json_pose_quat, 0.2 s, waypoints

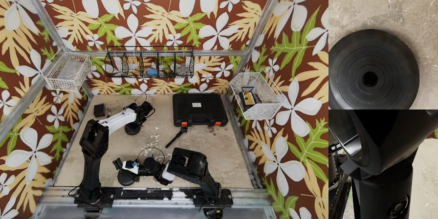R 108 163 95, 2 99 -16, 100 -2 0, 15. L 411 142 78, 33 33 -89, 73 -68 2, 79. Camera -101 -70 889, 62 2 -79, 1 -100 -2
{"right": {"position": [0.108, 0.163, 0.095], "rotation": [0.453, -0.544, -0.534, -0.463], "gripper": 0.015}, "left": {"position": [0.411, 0.142, 0.078], "rotation": [0.087, -0.889, -0.390, -0.223], "gripper": 0.079}}

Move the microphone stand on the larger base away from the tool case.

{"right": {"position": [0.111, 0.168, 0.123], "rotation": [0.468, -0.515, -0.520, -0.496], "gripper": 0.055}, "left": {"position": [0.410, 0.143, 0.076], "rotation": [0.089, -0.890, -0.390, -0.217]}}
